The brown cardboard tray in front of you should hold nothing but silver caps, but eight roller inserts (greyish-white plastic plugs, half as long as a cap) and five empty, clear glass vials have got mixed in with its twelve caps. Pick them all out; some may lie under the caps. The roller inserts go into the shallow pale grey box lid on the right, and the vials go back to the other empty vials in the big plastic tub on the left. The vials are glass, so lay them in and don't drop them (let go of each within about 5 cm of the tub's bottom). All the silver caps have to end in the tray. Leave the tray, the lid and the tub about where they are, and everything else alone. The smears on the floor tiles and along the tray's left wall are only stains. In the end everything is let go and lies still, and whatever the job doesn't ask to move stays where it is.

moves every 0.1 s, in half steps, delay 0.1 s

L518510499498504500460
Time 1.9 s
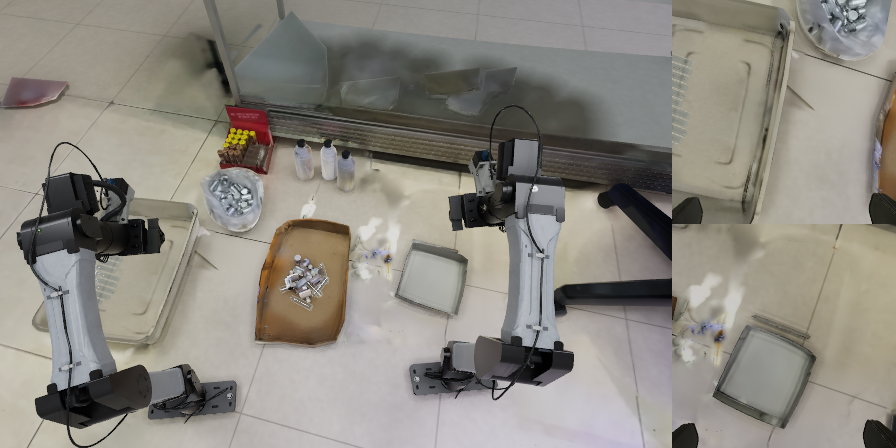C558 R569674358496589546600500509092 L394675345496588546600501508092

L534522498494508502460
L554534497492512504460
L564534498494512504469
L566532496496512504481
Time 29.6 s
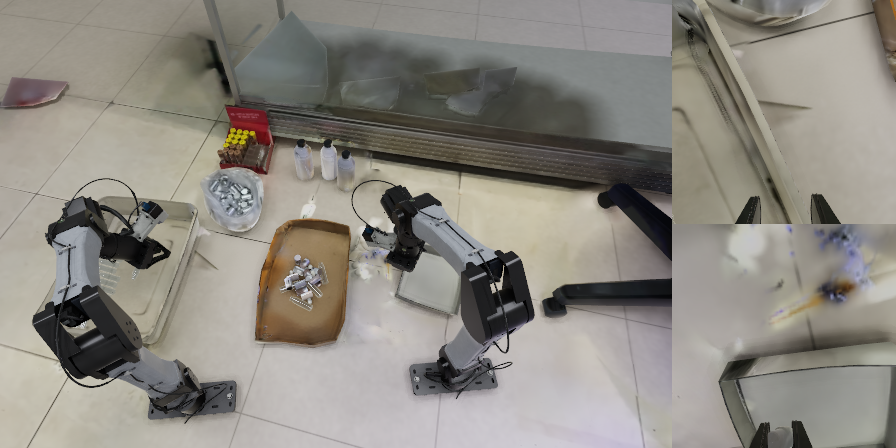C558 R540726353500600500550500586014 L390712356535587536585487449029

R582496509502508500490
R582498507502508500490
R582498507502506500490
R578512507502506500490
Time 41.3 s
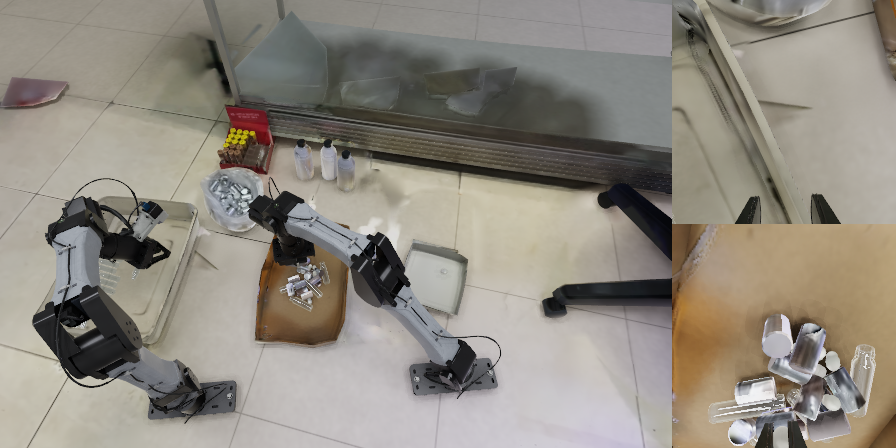C558 R470733358503600499599497516009 L389712356535587536585487449029

R508462496506496506500
R506460498505496508500
R506458500505496508500
R502460500505496508500
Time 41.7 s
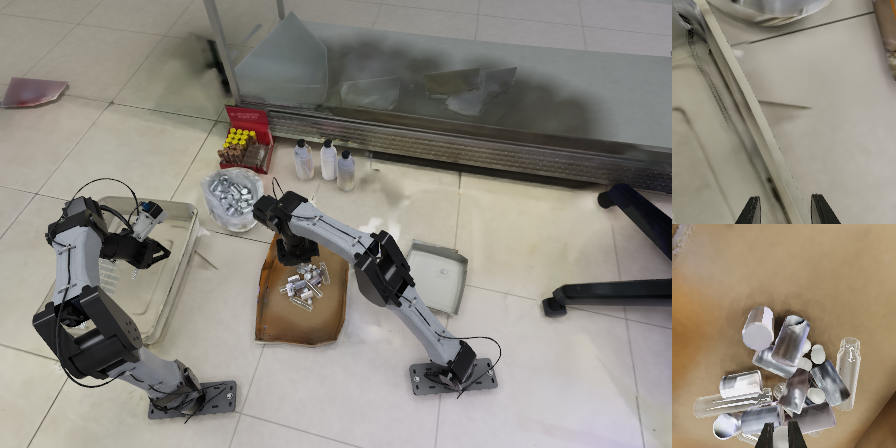C558 R473733357504600498599496517009 L389712356535587536585487449029

R496462500507496508500
R490464499507496510500
R488464499505496508500
R488462499505496508500
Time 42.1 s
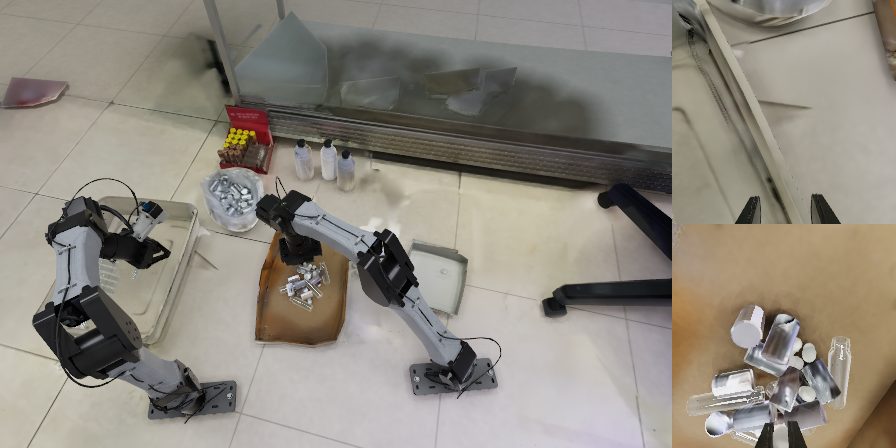C558 R474733357504600498599497517009 L389712356535587536585487449029

R488462499505496508500
R486464501505496508500
R488468501505496508500
R492480500504498506500
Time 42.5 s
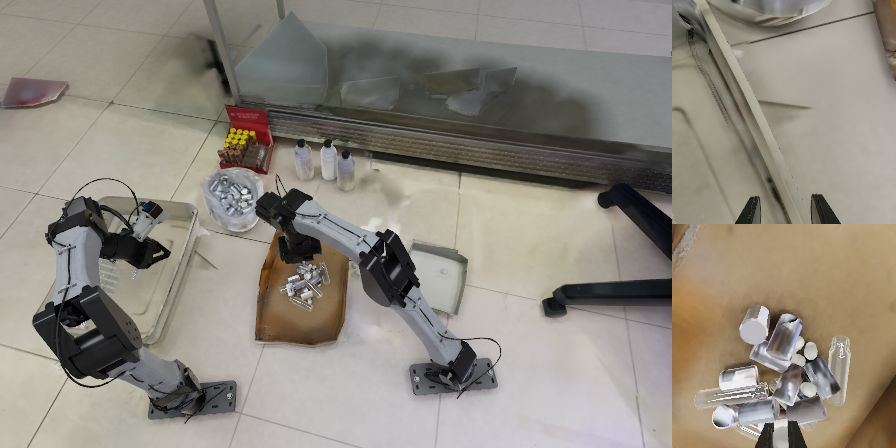C558 R474730358501600500598499517009 L389712356535587536585487449029

R496494498
R500504498
R500506498
R500506498
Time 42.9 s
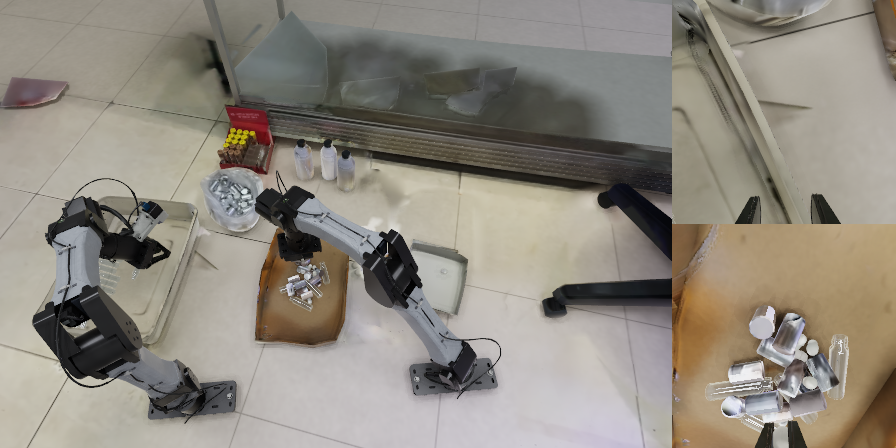C558 R473727358499600502598501518009 L389712356535587536585487449029

R498506498
R498506498
R498506498
R500506498
R500506498
R500506498
R520504495498496498500 L518506495498498502471
R540502494498492498500 L537510490496494502471
R567500492500486498500 L561518482492490504492
R582486495502484502500 L576524473488484505500
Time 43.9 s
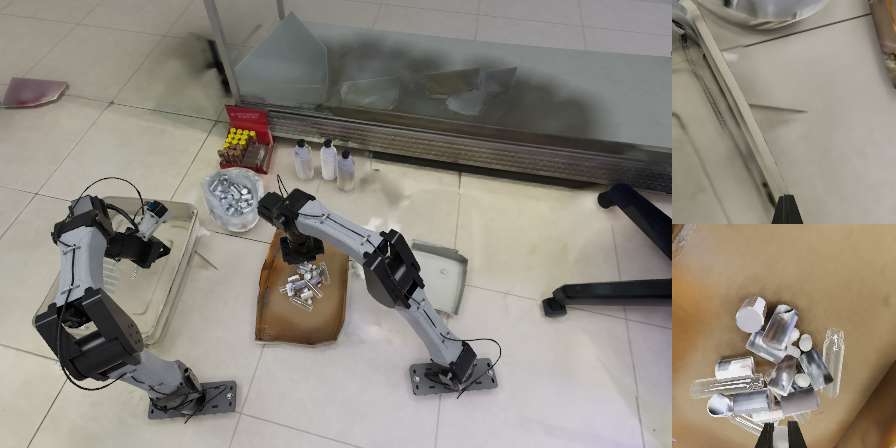C558 R475729356501600500598499520009 L392712357534587535585488448000

R590478500504482502500 L578528469484480505500
R592482498502480502500 L574530468482476505500
R590492496502478500500 L570534468482474505500
R593498492500476498500 L570536468482472507500
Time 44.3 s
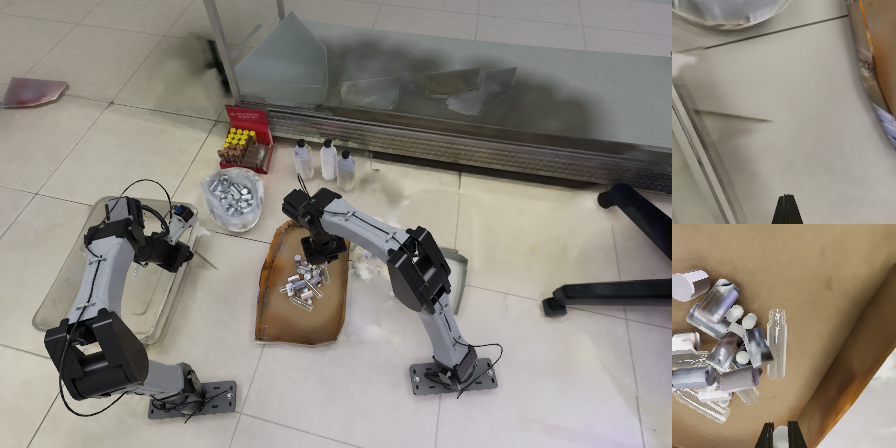C558 R490727355500600500596500528009 L408714354530590533587488452000

R564498494502482498500 L542528475484476505500
R562498496502482500500 L540528476486476505500
R572500496502480500500 L550530475486476507500
R591502494502478498500 L568532468483476509500
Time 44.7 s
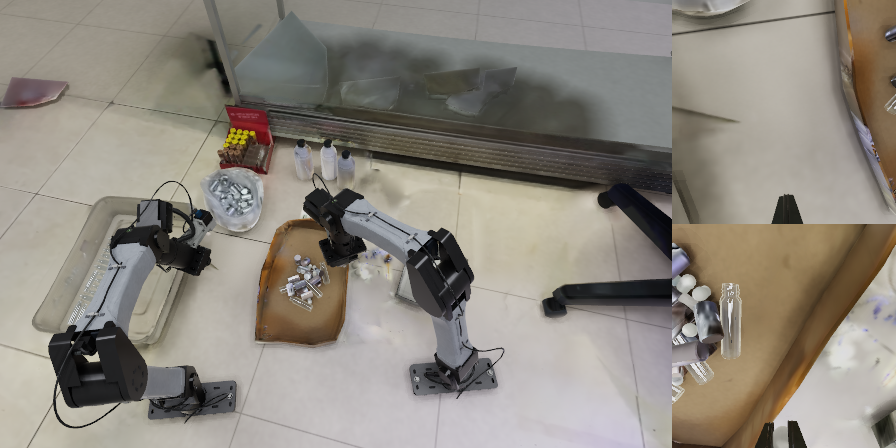C558 R502726354500600500593500536009 L419717351526592529591487460000

R564500496502484500500 L540524476488478507500
R564500494502482500500 L535526478490474507500
R572504494502480500500 L546528477487474509500
R591506492500478498500 L566530472485476509500
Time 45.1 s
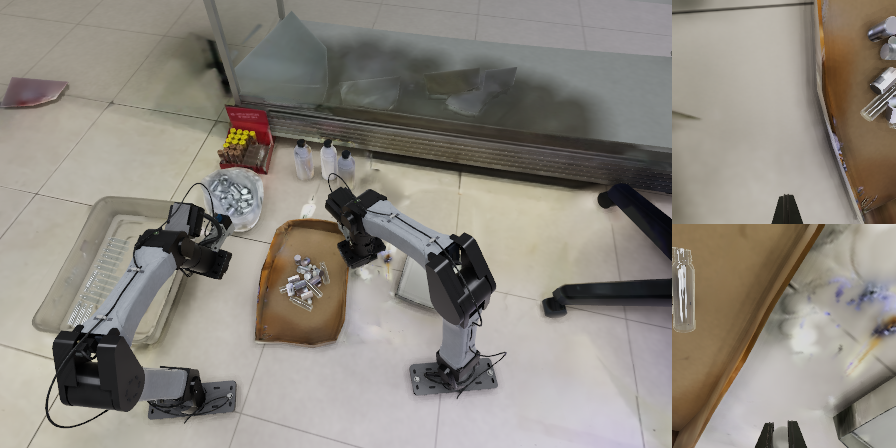C558 R513726353500600500590500543009 L430719348521594525593488466000

R564502496502482500500 L537526480490478507500
R562504494502480500500 L535528482487476509500
R573508492502480498500 L545532481487476511500
R589508489500478498500 L563534478485476513500
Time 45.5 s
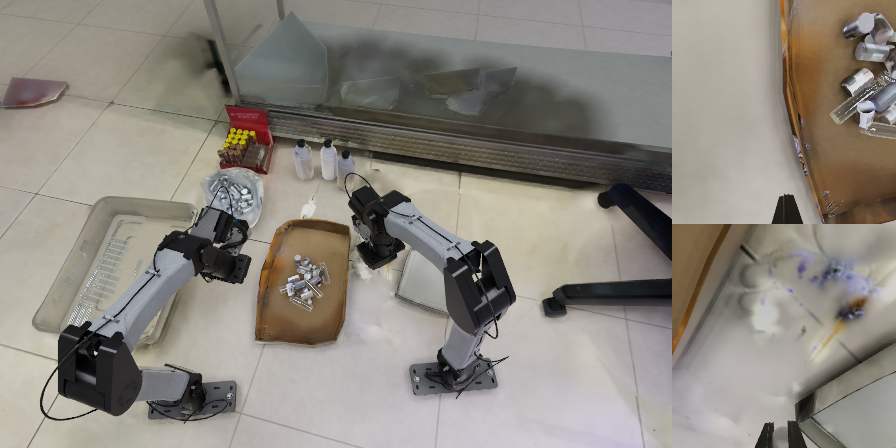C558 R524725353500600500586500550009 L440720344518596521595488472000

R563506492502482498500 L541522490489478509500
R563506492502480498500 L538516496491474509500
R573508490500478498500 L549514493491476509500
R591508490500478498500 L567518486489476511500
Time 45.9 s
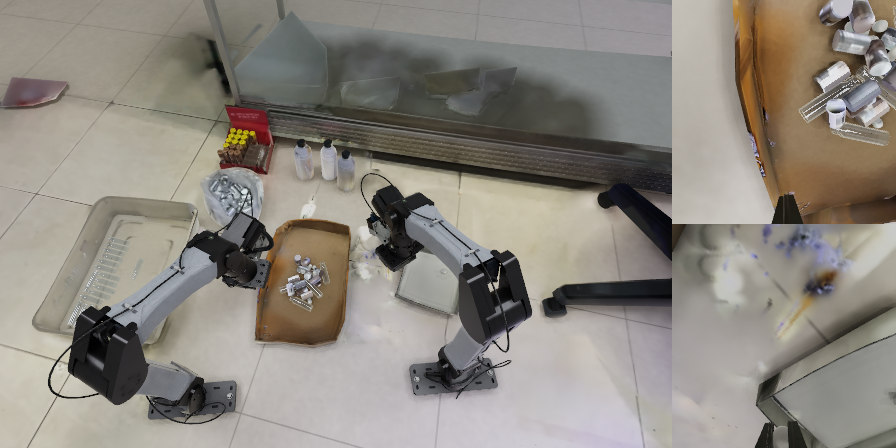C558 R536725352499600500582500557009 L451723341514598516597490479000

R563508490500480498500 L543516493493480510500
R561512488500478498500 L542516495493478510500
R571520486500478496500 L551516493493478512500
R587522485500476496500 L569520488491478511500
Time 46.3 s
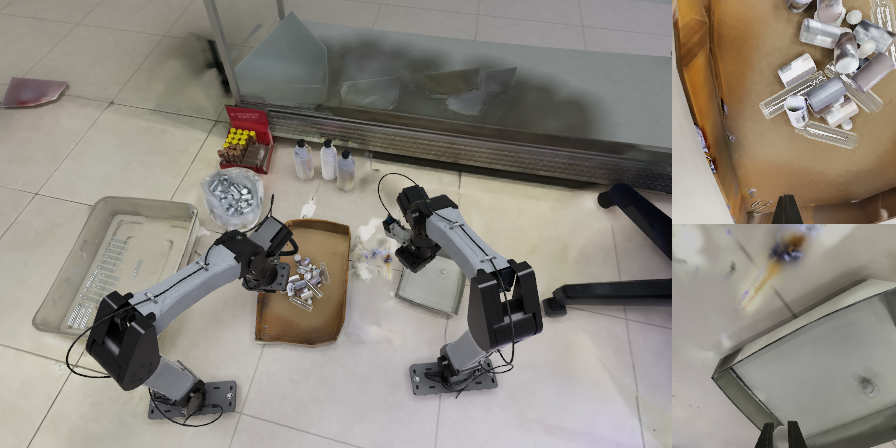C558 R545725351499600500578500562009 L460725339510599512599491485000

R561516490500480498500 L545518493493480510500
R553522489500478498500 L542524495493478510500
R555530489500478498500 L551528493493478512500
R565536484498480498500 L565538488491480511500
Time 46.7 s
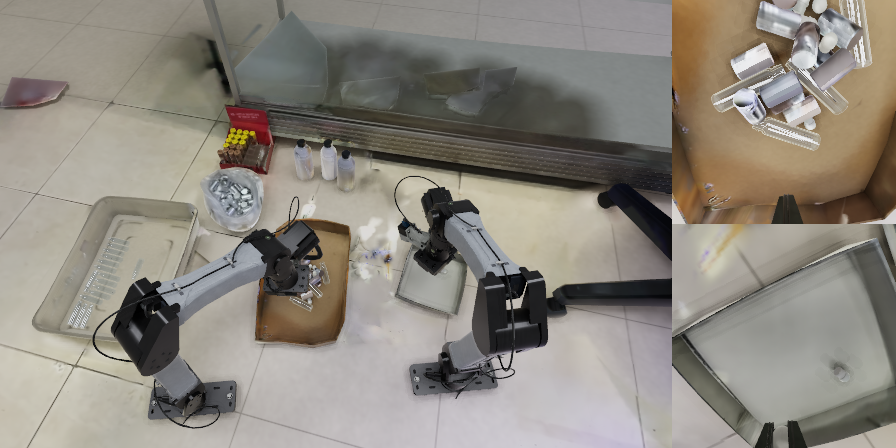C558 R556727351499600501573500568009 L470727336507599507600493493000

R545526487498484498500 L541532490493484510500
R529522488498484498500 L524538495495482510500
R521520489500488498500 L520542499496484508500
R523520489500492498500 L520550497495486510500
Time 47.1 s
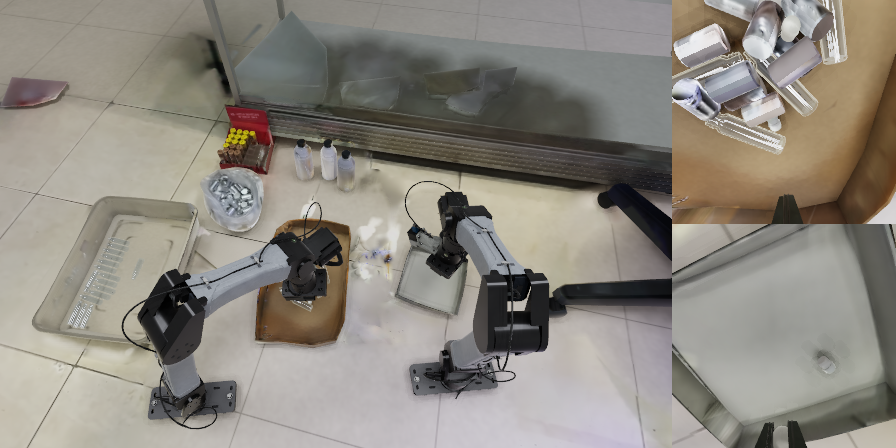C558 R564731350499600501568500573009 L480732334503600503600497500000

R521518487498494500500 L518550497493488510500
R515514489 L516536501498490506500
R511514489 L512530505500492502500
R507512490 L508528504
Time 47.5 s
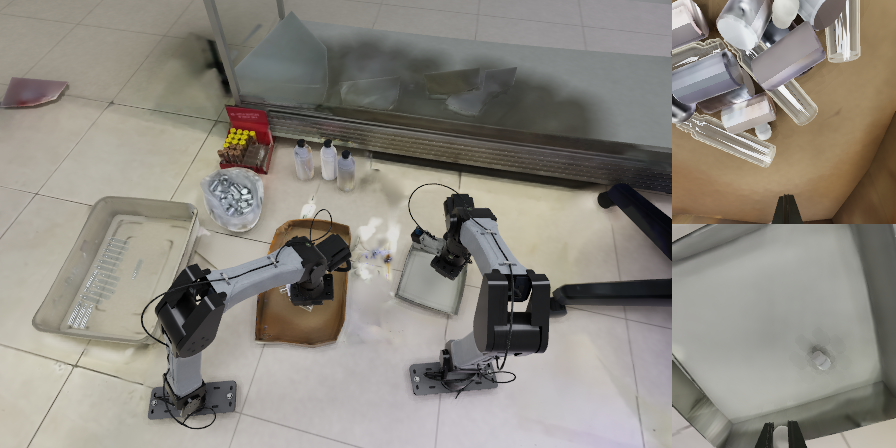C558 R566732350499600501566500575009 L482737333499600499600501505000

R505512490 L504530502
R503512490 L500534498
R503512490 L496536496498498506500
R502508492 L492540496496498506500
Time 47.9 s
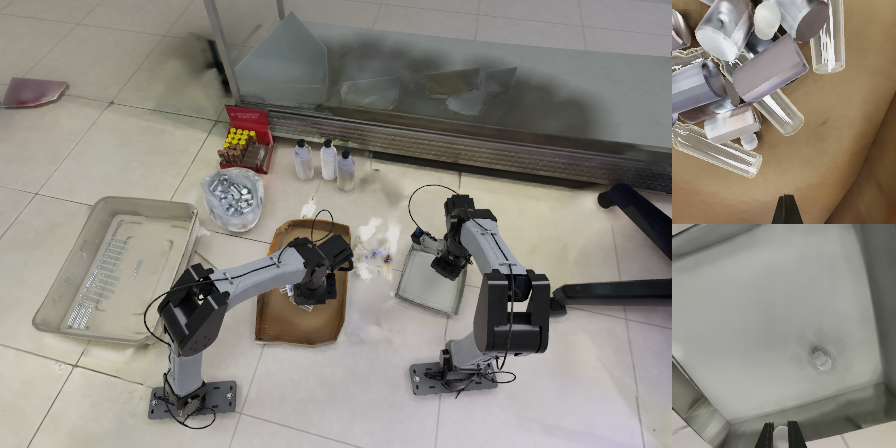C558 R567732350499600501565500576009 L484739334501600501600499507000

R502504496 L490538493496500508500
L487538491496500508500
L485534491496500508500
L485532491496500508500
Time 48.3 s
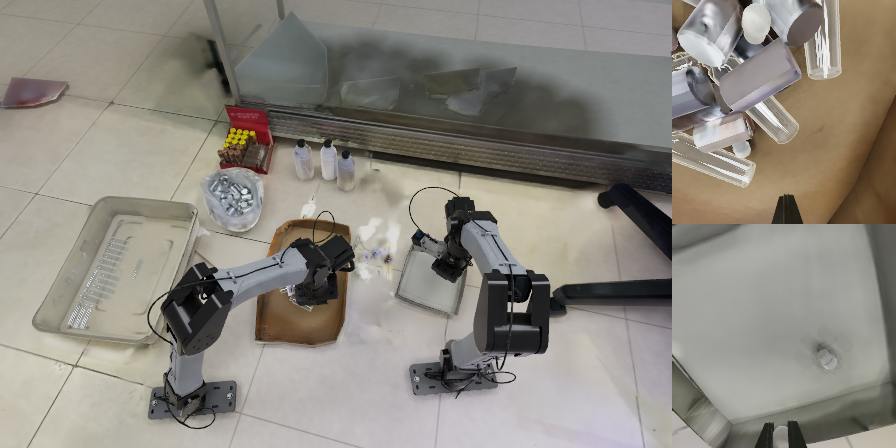C558 R567733349499600500566500576009 L485740334502600501600498507000

L485532491496500508500
L485530491496500508500
L485530491496500508500
L483530491496500508500
L486526493498500508500
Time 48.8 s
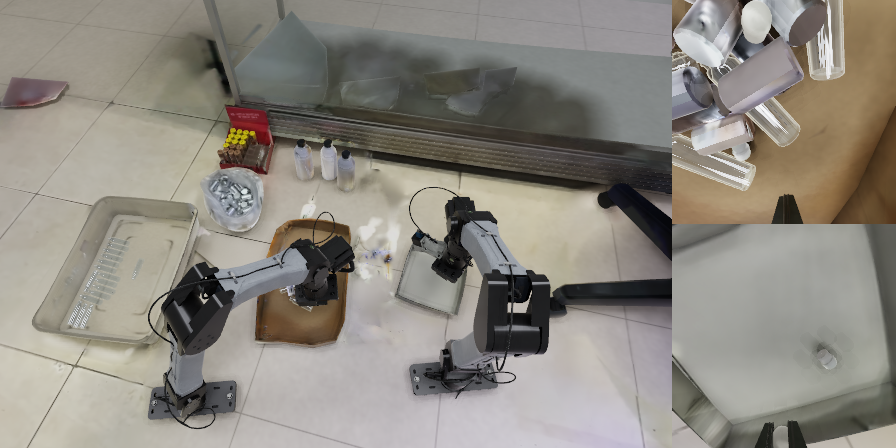C558 R567733349499600500566500576009 L485742334501600500600499507000

L490514495
L496504500
hold
hold
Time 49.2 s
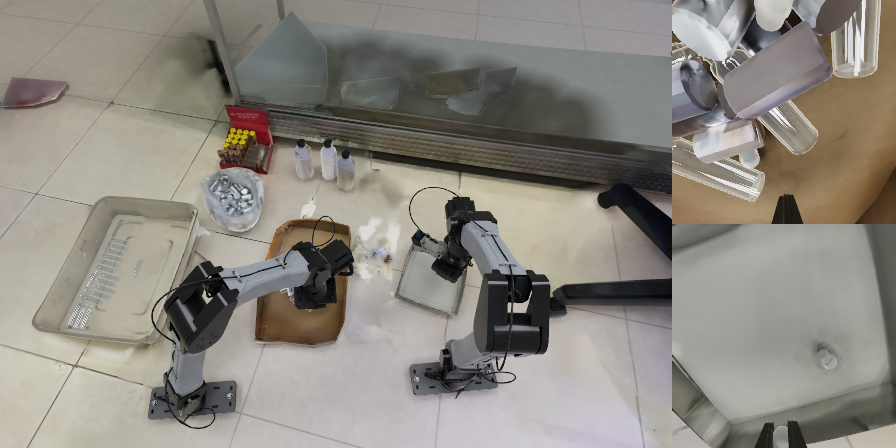C558 R567733349499600500566500576009 L484744333499600499600501507000

hold
R500514500 L496508500
R500528500 L494516500
R500546498 L492520498
R500560496 L496518500
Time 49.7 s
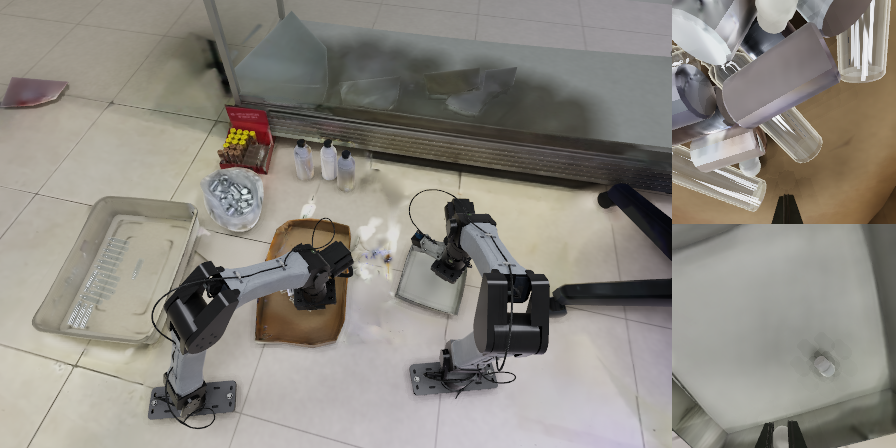C558 R567736350499600503566498576009 L483746333499600500600501506000

R500556492494500500500 L498516502
R499548488490500499500 L502516504
R498528492492500500500 L498512502
R498518494494500500500 L496506502
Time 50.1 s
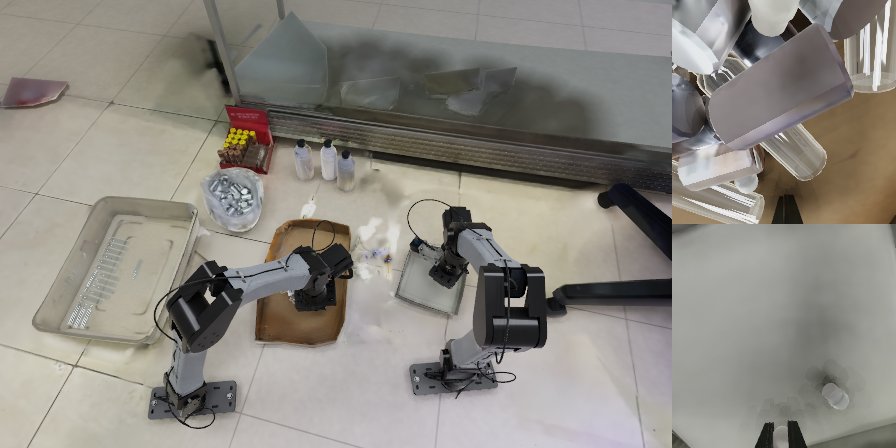C558 R567743349499600503566498575009 L483748333499600500600501506000

R500512494494500500518 L492500502
R500510496494500500518 L488500501
R498490496500504506511 L482500501
R498470496503508512500 L478498501
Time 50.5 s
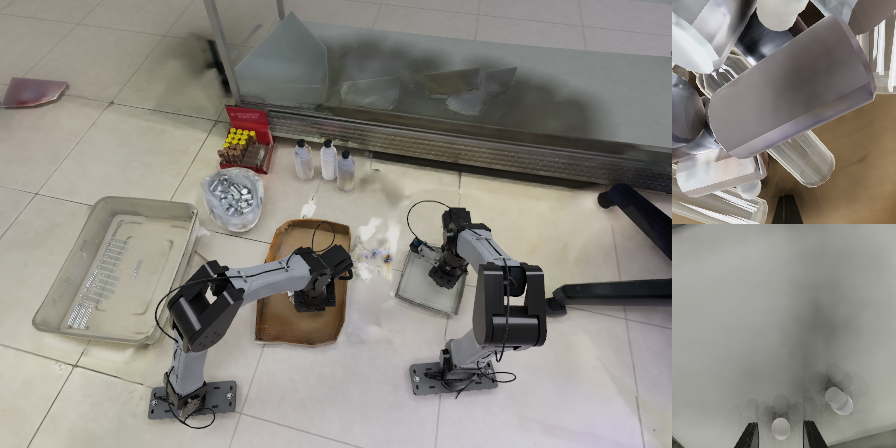C558 R567743349499600503566498575026 L483749333498600499600502506000

R496440498511512521500 L474498498
R494416506518514527500 L468498498
R491422517521512523500 L468498500
R481418523524512526500 L466498502
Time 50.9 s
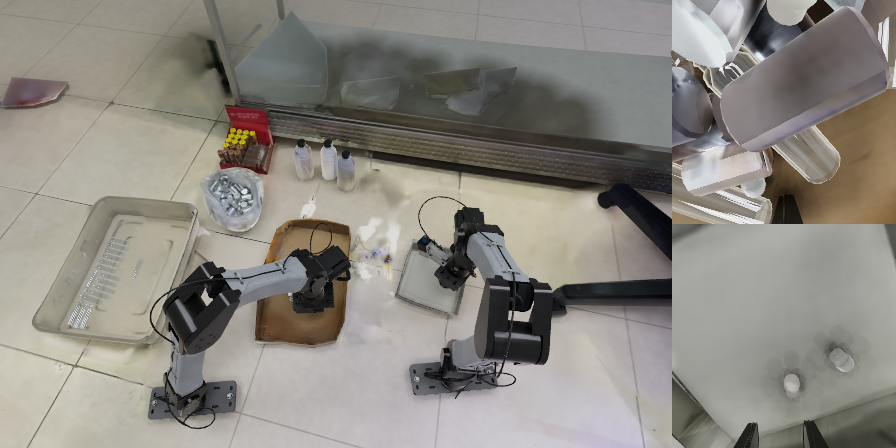C558 R568736346491599506571502570026 L482749332500600501600500506000

R471412518522514529500 L466498502
R473420518520512525500 L466496502
R460420524522516527500 L472482504
R451424517520518529500 L478470505
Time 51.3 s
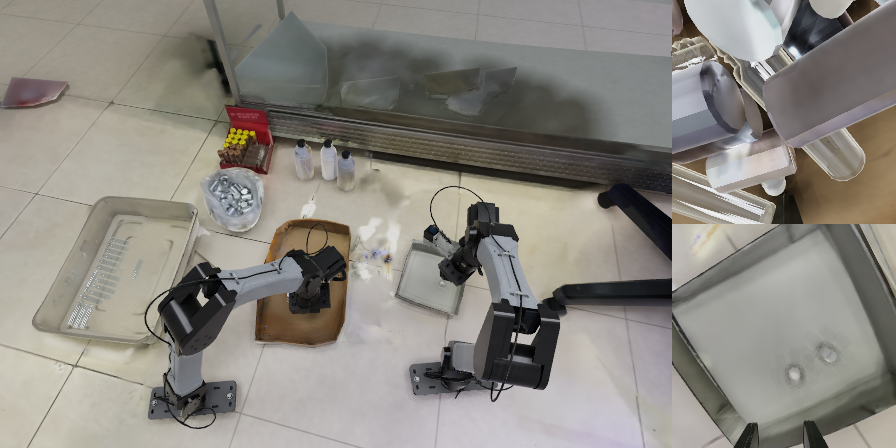C558 R565726347481597516575504566026 L480749332500600500600500506000

R451430513518518527500 L482466507
R439430516520520529500 L495440514
R421432513520520533500 L503414518504498494500
R433444512516518529500 L512412527509498491500
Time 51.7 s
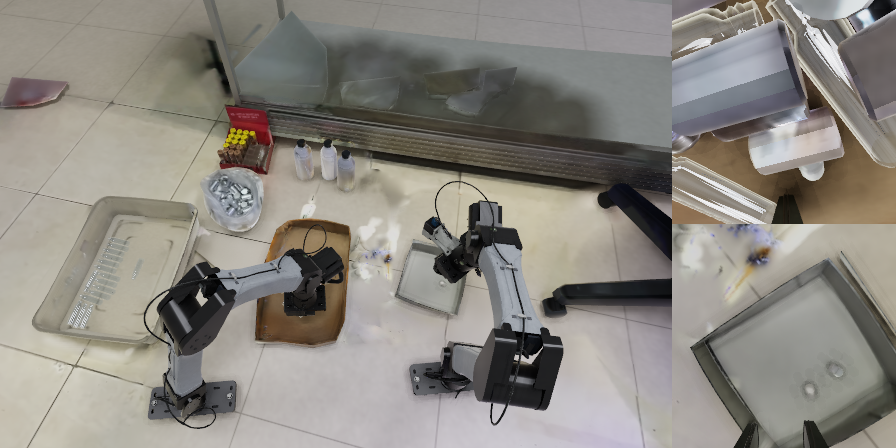C558 R560719348473593525579506561026 L476749330494600496600506506000

R451460507509516523500 L518424531513498487500
R468480502501512518500 L512442525509498489500
R472484502499510514500 L507450520506498492500
R476486501501506512500 L509454521507498490500
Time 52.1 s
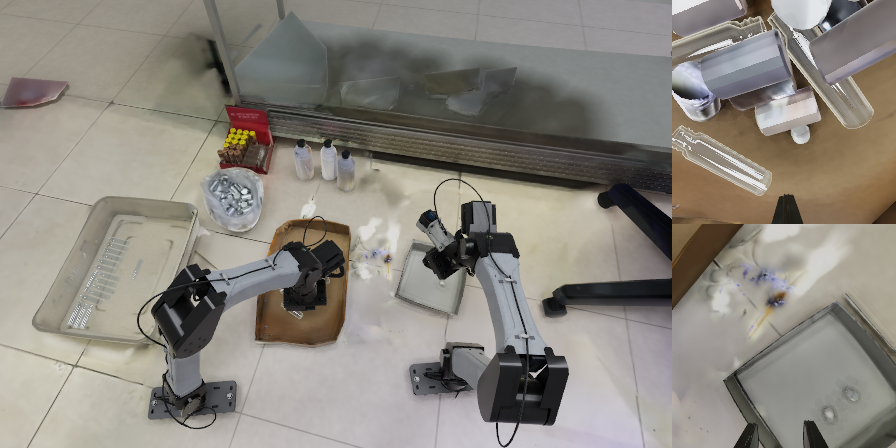C558 R552712350466587535582510556026 L477741330494600496600506506000

R482490501500504508500 L509458521509498491500
R486492499500502506500 L507460520507498490500
R488496499 L507460520507498490500
R488496499 L507460520507498490500
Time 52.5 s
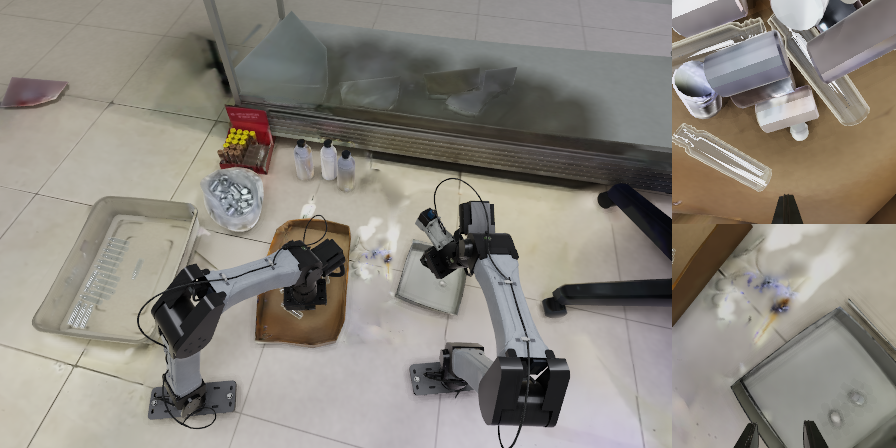C558 R551712350465586536583511554026 L477741330494600496600506506000

R490496499 L507462520507498490500
R492496500 L507468516507500490500
R494496500 L505480508504502494500
R496496500 L502494502
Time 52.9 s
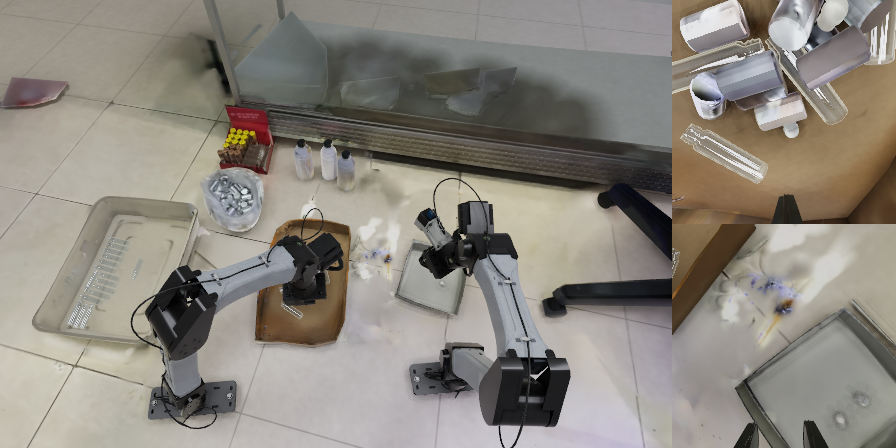C558 R550711350463586536583513554027 L478736333498600500600502507000

hold
hold
hold
L490498495498486500500
